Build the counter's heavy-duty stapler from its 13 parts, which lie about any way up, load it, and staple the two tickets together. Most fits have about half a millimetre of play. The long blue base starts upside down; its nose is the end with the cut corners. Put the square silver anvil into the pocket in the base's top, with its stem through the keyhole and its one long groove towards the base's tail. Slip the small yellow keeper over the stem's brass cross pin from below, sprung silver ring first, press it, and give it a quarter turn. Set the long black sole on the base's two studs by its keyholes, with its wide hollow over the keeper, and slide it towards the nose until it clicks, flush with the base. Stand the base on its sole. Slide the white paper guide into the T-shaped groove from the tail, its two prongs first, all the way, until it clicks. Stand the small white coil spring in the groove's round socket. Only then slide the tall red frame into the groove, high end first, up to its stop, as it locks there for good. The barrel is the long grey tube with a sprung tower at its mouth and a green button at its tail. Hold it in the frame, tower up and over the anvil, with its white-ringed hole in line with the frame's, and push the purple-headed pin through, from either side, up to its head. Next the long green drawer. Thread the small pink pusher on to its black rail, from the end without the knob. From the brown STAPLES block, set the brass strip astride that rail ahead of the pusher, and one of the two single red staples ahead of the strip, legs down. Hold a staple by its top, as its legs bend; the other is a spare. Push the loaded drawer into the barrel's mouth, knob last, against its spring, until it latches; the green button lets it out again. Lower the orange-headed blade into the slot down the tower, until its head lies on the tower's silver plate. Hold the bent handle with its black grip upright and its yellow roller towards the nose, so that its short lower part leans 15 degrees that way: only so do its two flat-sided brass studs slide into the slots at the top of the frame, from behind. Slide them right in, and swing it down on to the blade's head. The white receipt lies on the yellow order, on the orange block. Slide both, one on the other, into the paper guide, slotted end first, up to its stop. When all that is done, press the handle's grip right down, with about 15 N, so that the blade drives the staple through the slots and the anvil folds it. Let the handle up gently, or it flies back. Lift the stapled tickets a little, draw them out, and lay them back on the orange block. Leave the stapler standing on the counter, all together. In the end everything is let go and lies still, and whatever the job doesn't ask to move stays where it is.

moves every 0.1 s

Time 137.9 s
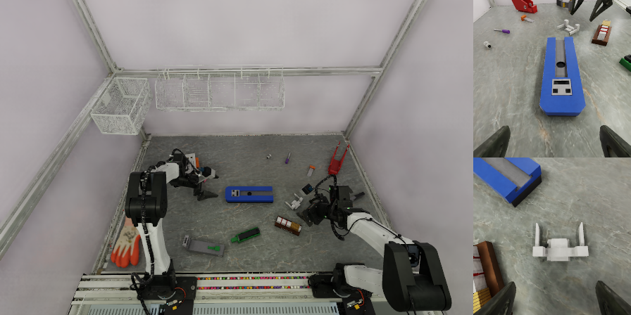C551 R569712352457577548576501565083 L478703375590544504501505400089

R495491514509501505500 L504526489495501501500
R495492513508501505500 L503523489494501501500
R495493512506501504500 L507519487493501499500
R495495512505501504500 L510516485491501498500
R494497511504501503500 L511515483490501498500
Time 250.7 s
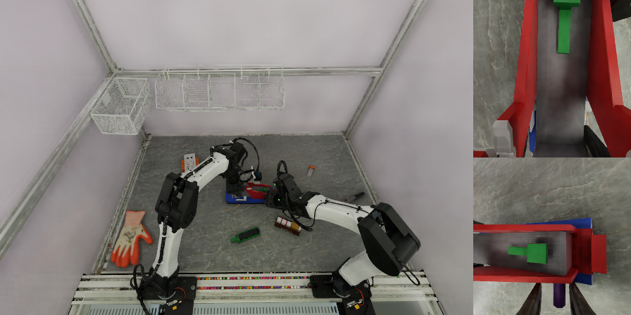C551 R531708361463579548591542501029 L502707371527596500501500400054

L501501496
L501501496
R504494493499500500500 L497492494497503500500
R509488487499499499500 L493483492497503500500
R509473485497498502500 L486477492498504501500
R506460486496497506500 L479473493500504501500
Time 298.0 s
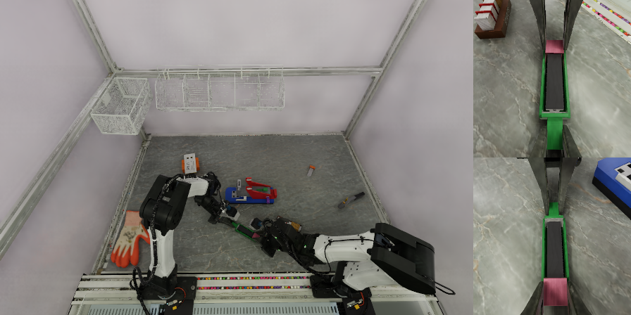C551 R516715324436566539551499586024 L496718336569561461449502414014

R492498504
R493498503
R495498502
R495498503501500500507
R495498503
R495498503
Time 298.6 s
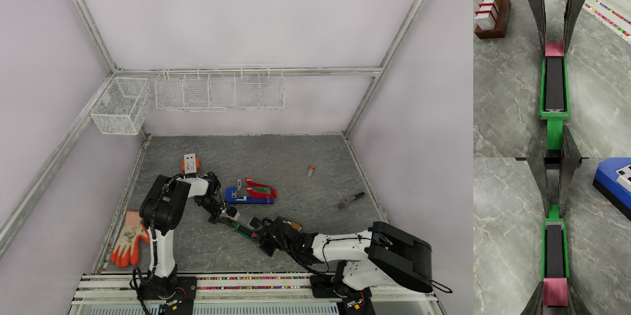C551 R515715324436566539551499586024 L496718336569561461449502414014

R497498503
R498498502
R499498501
R499498501
R499498501
R499499501
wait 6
R499499500500500501518
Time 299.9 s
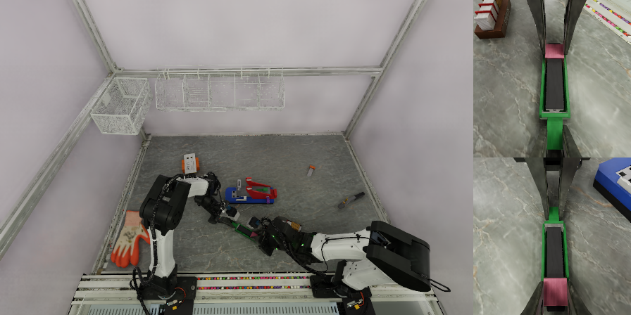C551 R514715325436566539551499586027 L496718336569561461449502414014

R499499500500500501518
R500500500500500500511
R504505498
R505506497
R505506497
R505506497 L500500500500500500519
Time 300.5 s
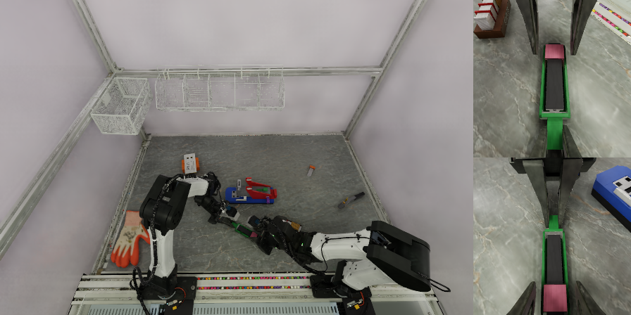C551 R513713325434564540551499586041 L496718336569561461449502414014

R505506497 L500500501500500500519
R504506497 L500500501500500499516
R504506498 L502497501
R504505498 L503495501
R504504498 L503495501
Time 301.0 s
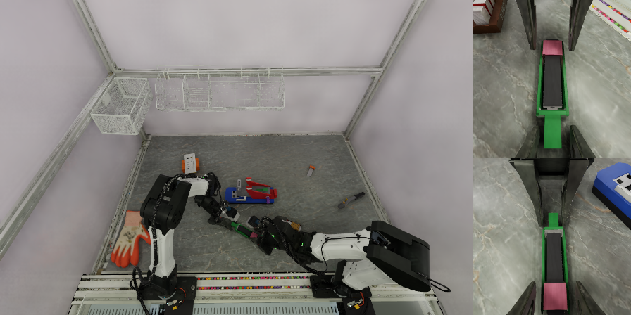C551 R513714325435565540551499586041 L496719335567562460449500414030

R511500493498500498500 L494490505500499499500
R518494489498500497500 L485484508500499500500
R529484487496498493500 L480473511503497503500
R536478488494495489500 L478463515509495505500
R543482493492495485500 L482461508514495507500
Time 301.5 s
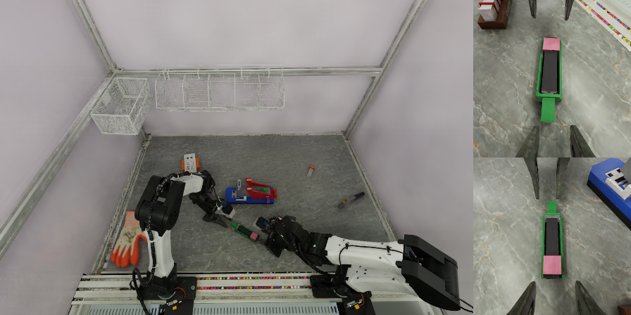C551 R522708322438569538550498587041 L490713337567565463452500412030

R545485498490495483500 L487463502518495508500
R546490497489494482500 L488471495517494509500
R533497493490494486500 L491485496511495507500
R532497493491493487500 L492492496512493507500
R534495496490492487500 L493497492514492508500
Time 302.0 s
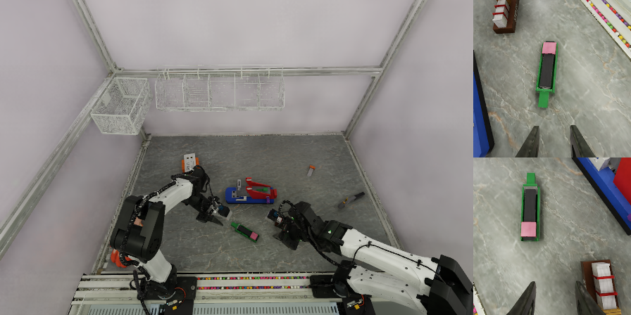C551 R536704324449581531549498587041 L486704335564573477457509410030

R539487503491493487500 L492496485517491509500
R540486506491493486500 L493496486520490509500
R540493504490491485500 L494502488521489509500
R537499500489491485500 L494507491519488509500
R532504500490492485500 L495509497518489507500
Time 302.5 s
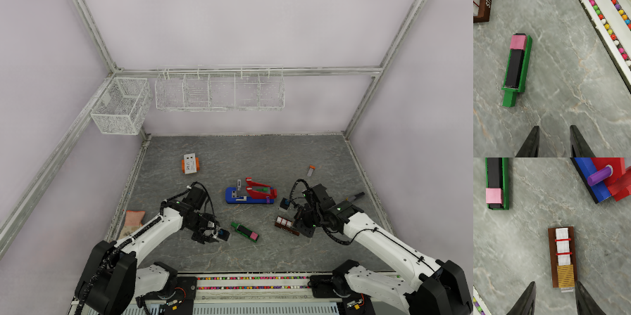C551 R552701330464591523549497587041 L483706320555583493461518410030

R524505501491493486500 L496507506517489505500
R520506503492494488500 L498506509515490504500
R515504503494496490500 L500501513513492502500
R509504503497497494500 L502499513511494500500
R502504502498497496500 L503498512510495499500
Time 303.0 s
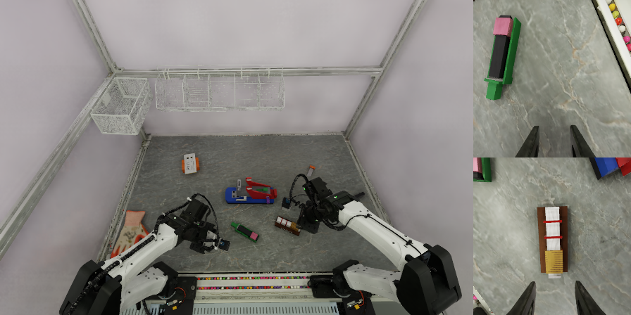C551 R559704332476596513544499590041 L480711316549587504466524409030

R499505502499498498500 L503499509509497499500
R498505503 L504497510509498498500
R498505502499499499500 L505494513509498498500
R498508499 L506493515509498497500
R499510496497499499500 L506492515509498497500
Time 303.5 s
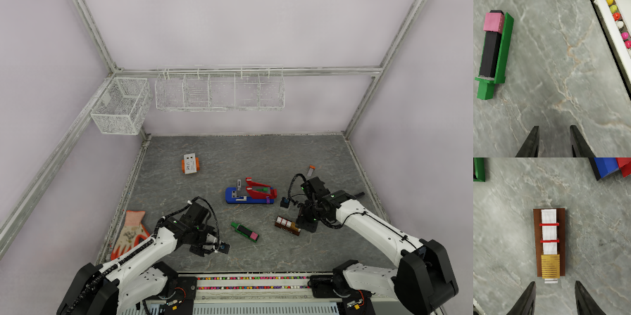C551 R558705333477596514543498590041 L479712314547588505466524409031

R500511495496499499500 L506492515508498497500
R500508495496499499500 L506492514508498497500
R500506496497499499500 L505493512507499497500
R500504496 L504495509505499498500
R500504495 L503497506503499499500
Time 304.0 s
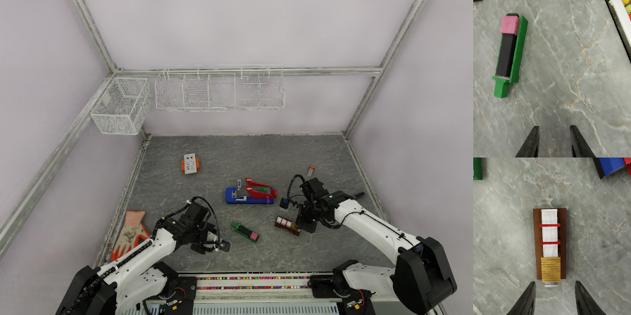C551 R558707333477596513543498590041 L481710318549586512468531410031

R501504495497500499500 L501499503
R501504494497500499500
R501503495497500499500
R501503495
R501502496
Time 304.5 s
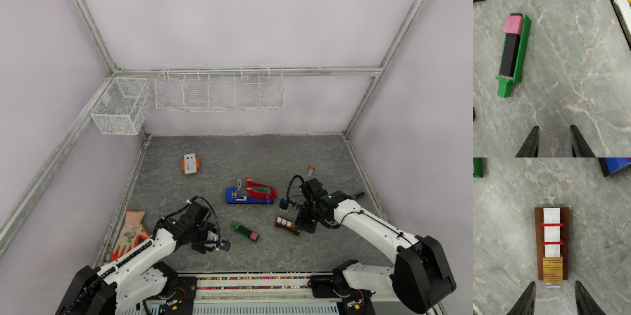C551 R558707333477597512543499590041 L481710318549586513468531410031

R501501497
R501500498
hold
hold
hold
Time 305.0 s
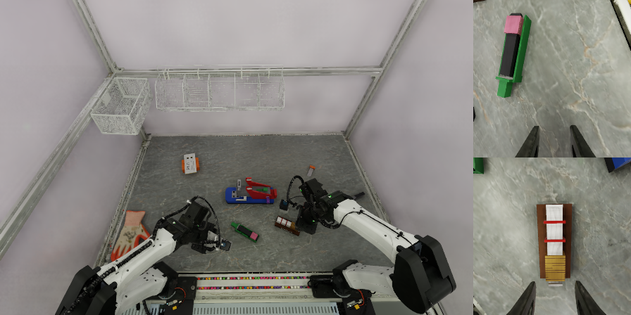C551 R558708332478597510543500590041 L481710318549586513468531410031

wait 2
R497505503501500501500
R494510506502500502500
R494515506
R494515507503500502500
R494509507503500502500
R494506506503500502500
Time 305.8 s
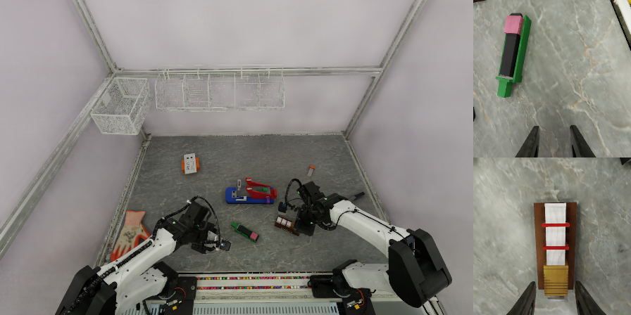C551 R558713332478597509542501591041 L481710318549586513468531410031

R495506504
R497508501501500501500
R498506501
R497503503
R497501503
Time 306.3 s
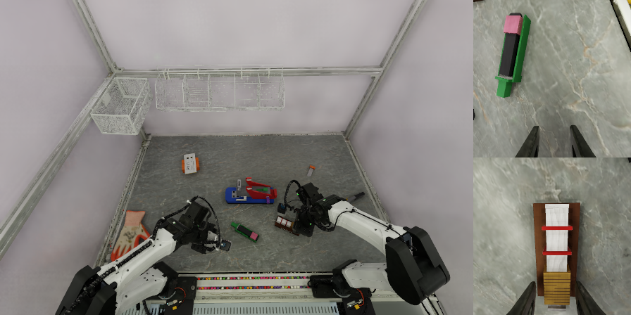C551 R558715332478597509542501591041 L481710318549586513468531410031

R498498502
R498497501500501501500
R498495501
R497493502501501501500
R497493503
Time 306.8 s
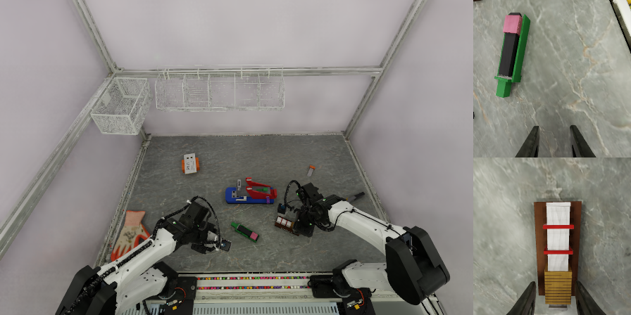C551 R558715331479597508542501591041 L481710318549586512468531410031

R497493504
R497493505
R497493505
R497493506
R497493505
R497493505
R497494504
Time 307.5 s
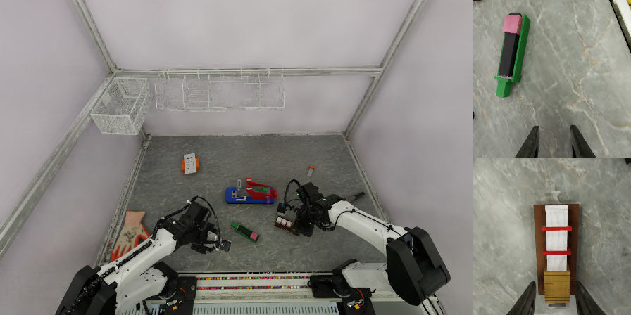C551 R557714332478597510543501591041 L481710318549586512468531410031

R498496503
R499498501
hold
hold
hold
R500500500500500500460
